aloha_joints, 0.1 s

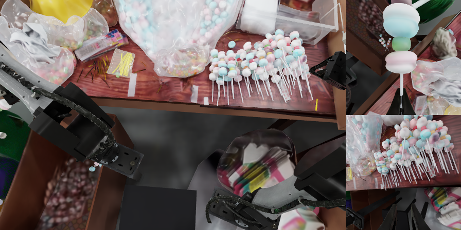R joints -15 104 105 -77 -32 -16, 391 -244 241, 34 46 -82, 16 -89 -43, 22. L joints 78 72 69 -73 -7 -76, 33 476 195, -6 27 -96, 44 87 22, 3. Camera -65 -25 814, 32 14 -94, 40 -92 0
[1.364, 1.260, 1.213, -1.266, -0.114, -1.319, 0.03, -0.269, 1.814, 1.840, -1.349, -0.562, -0.272, 0.23]

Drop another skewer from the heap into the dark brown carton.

[1.470, 1.180, 1.136, -1.282, -0.118, -1.344, 0.02, -0.269, 1.814, 1.840, -1.349, -0.562, -0.272, 0.23]
